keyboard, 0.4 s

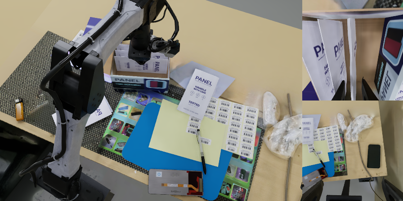R 332 474 45, 23 88 42, 87 0 -48, 92. L -30 691 449, 1 100 1, -8 2 -100, 23. Camera 780, 0 92 40, 100 0 0

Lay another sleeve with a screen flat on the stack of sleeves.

L> d1 r1 x1
